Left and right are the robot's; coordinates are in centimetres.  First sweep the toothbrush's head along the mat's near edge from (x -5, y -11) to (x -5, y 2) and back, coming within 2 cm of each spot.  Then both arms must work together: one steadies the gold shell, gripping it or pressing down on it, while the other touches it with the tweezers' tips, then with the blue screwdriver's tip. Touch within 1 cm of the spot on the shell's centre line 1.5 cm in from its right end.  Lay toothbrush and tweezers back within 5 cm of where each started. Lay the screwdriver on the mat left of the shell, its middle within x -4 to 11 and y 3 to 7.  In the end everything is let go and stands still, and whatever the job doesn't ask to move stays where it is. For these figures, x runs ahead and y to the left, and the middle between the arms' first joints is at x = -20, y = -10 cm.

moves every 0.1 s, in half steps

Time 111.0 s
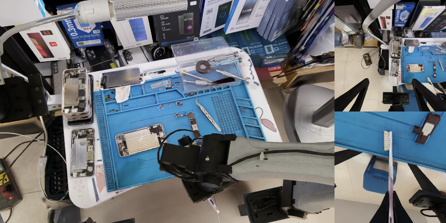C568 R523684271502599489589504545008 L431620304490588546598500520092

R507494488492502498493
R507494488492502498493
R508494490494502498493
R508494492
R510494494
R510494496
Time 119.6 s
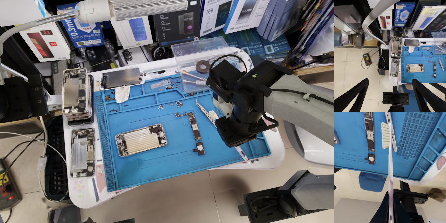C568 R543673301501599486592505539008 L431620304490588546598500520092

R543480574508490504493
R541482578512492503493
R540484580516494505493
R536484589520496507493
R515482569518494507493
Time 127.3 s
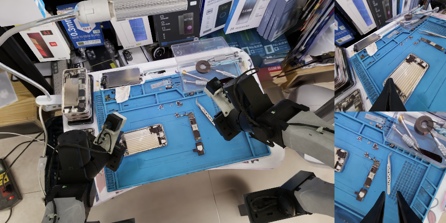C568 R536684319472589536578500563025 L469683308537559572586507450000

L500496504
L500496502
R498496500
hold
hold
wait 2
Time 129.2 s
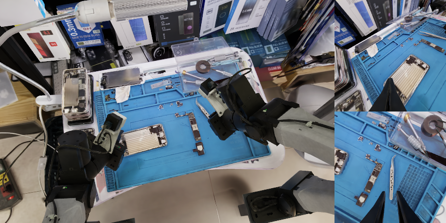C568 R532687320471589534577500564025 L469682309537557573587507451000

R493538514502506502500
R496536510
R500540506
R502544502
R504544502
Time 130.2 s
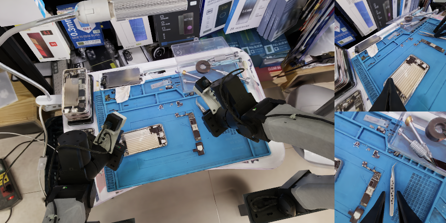C568 R529691324469588537577500564025 L469682308537557573587507451000

R512530491496504496500
R514530491496504496500
R512526493498504496500
R508514498
R502504502
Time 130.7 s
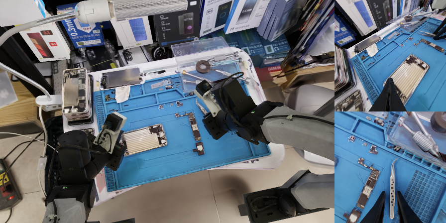C568 R530694323470588536578501563025 L469682308537558573587507451000

R504504500
R504504498
R504504498
R504504498
R504504498
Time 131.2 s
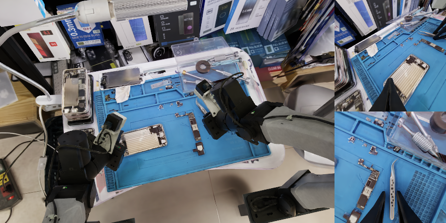C568 R530694323470588536578501563025 L469682308537558573587507451000

R504504498
R504504498
R504504498
R504504498
R504504498498500498475
R504504498498500498475
R502504496496498498490
R502502494496498500491
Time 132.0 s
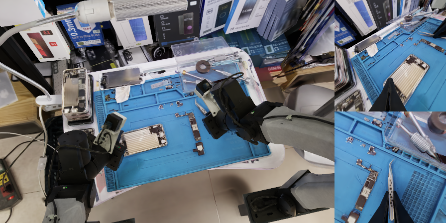C568 R530694324471588537578499562010 L469682308537558573587507451000

R502502494496498500491
R496486498502498504491 L502512496494500500500
R492468504508498508491 L502524492488500499500
R486440501508498508491 L501534488484500499500
R482410499510498510491 L501542486480500499500
R474392501513500511491 L501540486482500499500
R458386494506500510491 L501536488482500499500
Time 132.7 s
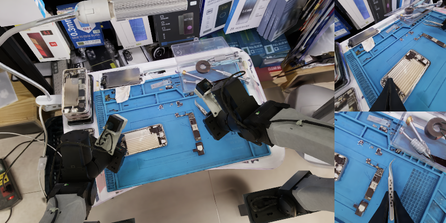C568 R530689321470588537577500563010 L469687307537562569587503450000

R451392482496500504491 L501532488484500499500
R465420484 L502524492488500499500
R467444469486504497491 L502520492490500498500
R464466454474504491491 L502520492490500498500
R464472462478502491491 L502518494490500498500
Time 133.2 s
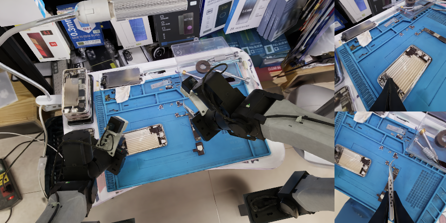C568 R520678315471592527575504566010 L469691305537566565587500450000

R458470460474504493491 L502520490490500498500
R454470450468504491491 L499522488490500498500
R456470456472504495491 L499520488490500498500
R448470446468504495491 L501524484488502499500
R453470442466506495491 L501524482488502497500
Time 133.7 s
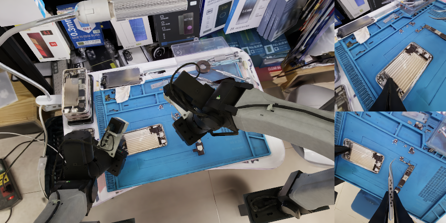C568 R512677307480597511576509564010 L469692305537568563587498450000

R456470446468504495491 L501524482488502497500
R462482450472504499491 L501522482488502499500
R472490455474504499491 L501522482488502499500
R472494461478504499491 L501522482488502501500
R473488471482502503491 L501522484488502501500
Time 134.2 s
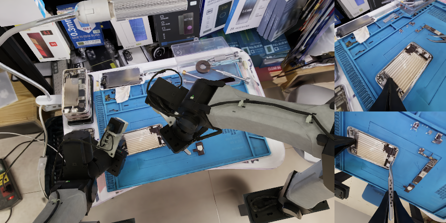C568 R506679300485599496578514561010 L469692305538568563587498450000

R475488481488502505491 L501522484488502501500
R479488487492502506491 L501522484490502498500
R481492489496502506491 L499518484490500500500
R480492491496500508491 L499518484490500500500
R480496493498500508491 L499518484490500500500
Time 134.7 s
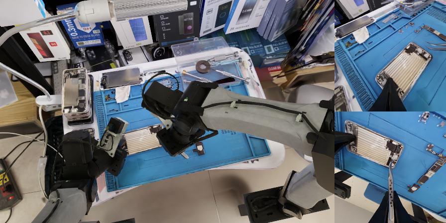C568 R505681298486599493579515560010 L469692305539568563586497449000

R482502495498500508491 L499520484490500500500
R484502493498500508491 L499516486492500500500
R484498495498500508491 L499516486492500500500
R484494495498500508491 L499516486492498500500
R482492497498500508491 L497516486490498500500
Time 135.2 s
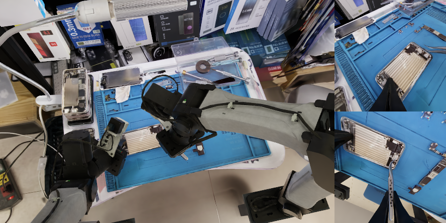C568 R505683298487599492579515560010 L469692305539567563586497449000

R484490497498500508491 L497516486490498500500
R484490497498500508491 L497516486490498500500
R484488497498500508491 L497516486492498500500
R486488497498500508491 L497516486492498500500
R488490499500500506491 L497514486492498500500
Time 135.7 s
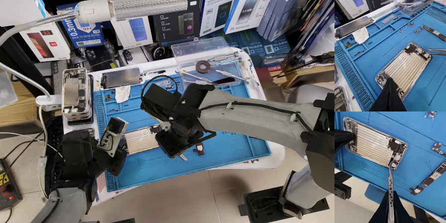C568 R504683297485599491578517560010 L469692305539567563586497449000

R490490500 L497516486490498502500
R492490502 L497516484490498502500
R494490502 L497516484490498500500
R496490504 L497516484490498502500
R496492504 L497518484490498500500
R496492504 L497518484490498500500
R496492504 L497518484490498500500
R496492504 L497516484490498502500
R496492504 L497516484490498502500
R498492502 L497518484490498500500
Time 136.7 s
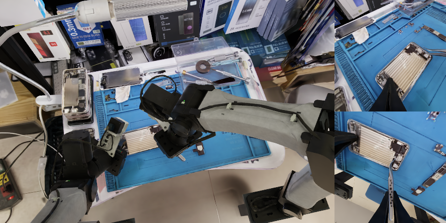C568 R503682297484598491578518560010 L469692305539567563586497449000

R500494502 L497518484490498500500
R500496502 L497518484490498500500
L497516484490498502500
L497516484490498502500
L497518484490498500500
R504508502498500498491 L497518484490498500500
R506514502498500496491 L497518484490498500500
R510518502496500494491 L497516486492498502500
R508520500496500494491 L497516486490498502500
R510524500496500492491 L497514486492498502500
R512530497494500490491 L497514486492498500500
R512536497493500488491 L497514486492498500500
R512536497493500488491 L499514486492498500500
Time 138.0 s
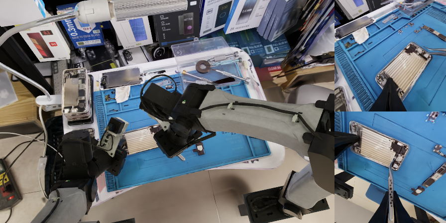C568 R503682297484598491578518560010 L469692305539567563586497449000

R512536497493500488491 L499514486492498500500
R512530497494500490491 L497514486492498500500
R512528499494500490491 L497514486492498500500
R512528499494500490491 L497514486492498502500
R512528497494500490491 L497514486492498502500
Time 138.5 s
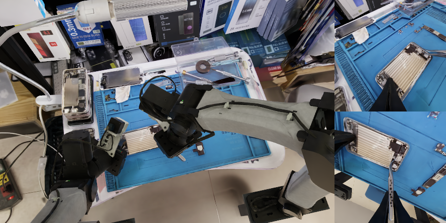C568 R503684297486599490579517559010 L469692305539567563586497449000

R510522498496498492491 L497514486492498500500
R506512498 L499514486492498500500
R504508498 L499514486492498500500
R504508498 L499514486492498500500
R502508498 L497514486492498500500
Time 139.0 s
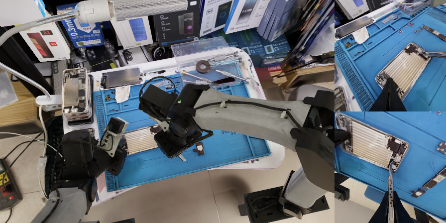C568 R504685297488599489579516559010 L469692305539567563586497449000

R502506498 L499514486492498500500
R502506498 L499514486492500500500
R504506498 L499514486492500500500
R504506498 L499514486492498500500
R504506498 L499514486492500500500
R504506498 L499514486492500500500
R504506498 L499514486492498500500
R504506498 L499514486492500500500
R502486500502502504491 L499514486492500500500
R500468504504502510491 L497514486492498500500
R519442519507502512491 L499514486492500500500
R537416532509500512491 L499512486492500500500
R556420550521500513491 L499514486492500500500
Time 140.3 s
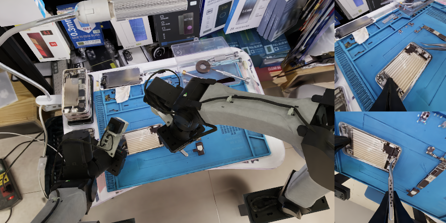C568 R506682301485598491579518558010 L469692305539567563586497449000

R566434553529496513491 L499514486492500500500
R556456536526494509491 L499512486492500500500
R560480541530494505491 L499514486492500500500
R560490553538496506491 L499514486492500500500
R559490561542498508491 L499512486492500500500
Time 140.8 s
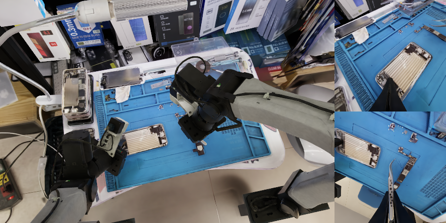C568 R518680308482598500578515561010 L469692305539567563586497449000

R555482574549498512491 L499512486492500500500
R548480582553498514491 L499514486492500500500
R543482578551498514491 L499514486492500500500
R533492569547498512491 L499514486492500500500
R521498559541498512491 L499514486492500500500
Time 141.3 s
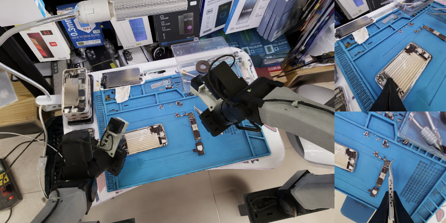C568 R529684317477596517578507562010 L469692305539567563586497449000

R512502552536498510491 L499512486492500500500
R508496550534500511491 L499512486492500500500
R502484544532500511491 L499514486492500500500
R498482538528500509491 L499514486492500500500
R495482532524500507491 L499514486492500500500
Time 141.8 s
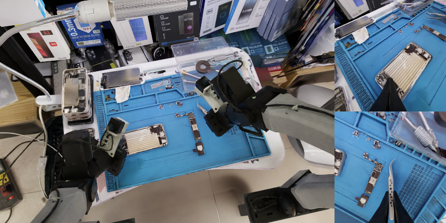C568 R531689320475594524577505564010 L469692305539567563586497449000

R497486528522502505491 L499514486492500500500
R499490526520504505491 L499512486492500500500
R501496522518504503491 L499514486492500500500
R501498522516504503491 L499512486492500500500
R501496522514504503491 L499512486492500500500
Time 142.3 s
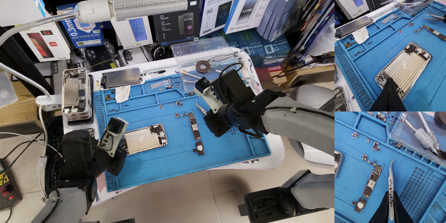C568 R531691321473593526577504564010 L469692305539567563586497449000

R501492520514504501491 L499514486492500500500
R501486520514504501491 L499514486492500500500
R501484518514502501491 L499512486492500500500
R503484516514502501491 L499512486492500500500
R503484516514504501491 L499512486492500500500
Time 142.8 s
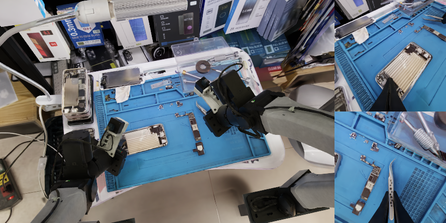C568 R531692322473592528577503564010 L469692305539567563586497449000

R503484516512504501491 L499514486492500500500
R501484514510502504491 L499512486492500500500
R496484510508502504491 L499514486492500500500
R498488506506500504491 L499514486492500500500
R500496502 L499512486492500500500
